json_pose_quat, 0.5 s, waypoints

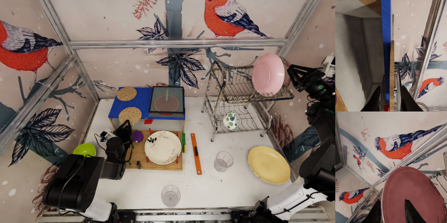R 464 -441 439, 82 54 20, 49 -47 -74, 31. L 401 267 163, 100 -5 -5, 5 -1 100, 28. Camera -48 61 797, 64 0 -77, -1 -100 -1
{"right": {"position": [0.464, -0.441, 0.439], "rotation": [0.508, -0.627, 0.087, -0.584], "gripper": 0.031}, "left": {"position": [0.401, 0.267, 0.163], "rotation": [0.497, 0.526, 0.497, 0.480], "gripper": 0.028}}

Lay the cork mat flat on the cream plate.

{"right": {"rotation": [0.509, -0.626, 0.087, -0.584], "gripper": 0.032}, "left": {"position": [0.401, 0.267, 0.162], "rotation": [0.495, 0.528, 0.499, 0.478], "gripper": 0.018}}
